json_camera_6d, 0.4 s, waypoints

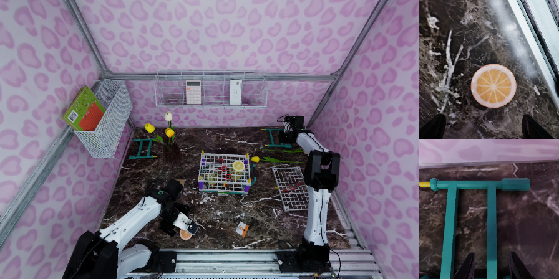R 440 -11 1084, 3 3 100, 100 2 -3, 34. L -120 366 778, 30 70 65, -50 69 -52, 75. Camera 886, -1 -63 -77
{"right": {"position": [0.440, -0.011, 1.084], "rotation": [0.023, -0.999, 0.033, 0.999, 0.022, -0.032], "gripper": 0.034}, "left": {"position": [-0.120, 0.366, 0.778], "rotation": [0.811, 0.172, -0.559, -0.505, 0.689, -0.520], "gripper": 0.075}}

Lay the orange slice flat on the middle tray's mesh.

{"right": {"position": [0.440, -0.014, 1.085], "rotation": [0.018, -1.000, 0.025, 0.999, 0.018, -0.036], "gripper": 0.035}, "left": {"position": [-0.119, 0.377, 0.772], "rotation": [0.809, 0.151, -0.568, -0.503, 0.679, -0.534], "gripper": 0.076}}
